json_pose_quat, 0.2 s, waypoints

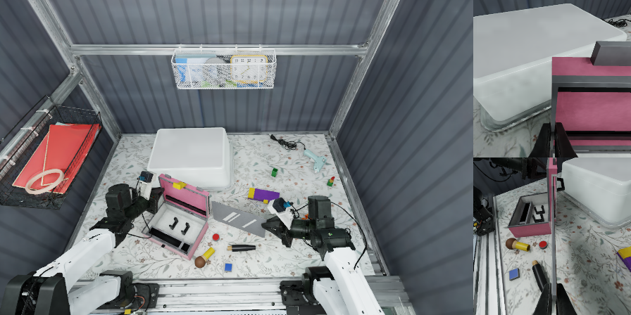R 168 -156 160, 32 85 -42, 89 -42 -18, 3. L 323 228 132, 81 -38 -45, -43 -90 0, 3. Camera -133 -60 867, 64 0 -77, -2 -100 -1
{"right": {"position": [0.168, -0.156, 0.160], "rotation": [0.350, -0.735, -0.412, -0.410], "gripper": 0.003}, "left": {"position": [0.323, 0.228, 0.132], "rotation": [0.115, 0.832, -0.186, 0.510], "gripper": 0.003}}

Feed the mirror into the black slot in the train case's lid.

{"right": {"position": [0.175, -0.151, 0.163], "rotation": [0.344, -0.736, -0.410, -0.414], "gripper": 0.000}, "left": {"rotation": [0.115, 0.832, -0.185, 0.510], "gripper": 0.000}}
